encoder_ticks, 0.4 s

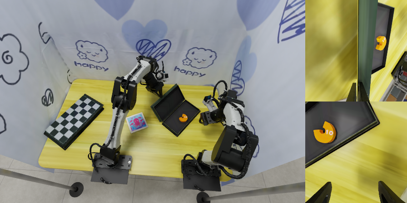R joints -19 77 51 -57 -16 -37, 239 -262 96, 21 22 -95, 34 -93 -14, 69. L joints -19 135 122 -84 36 21, 379 -2 105, -28 -52 -81, -52 -63 58, 4. Camera -185 24 889, 55 2 -83, 7 -100 2
1836,2921,2628,1403,1865,1631,69,1834,3584,3435,1095,2453,2284,4

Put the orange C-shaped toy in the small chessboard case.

1834,2900,2651,1371,1891,1638,70,1739,3528,3497,1106,2258,2333,0
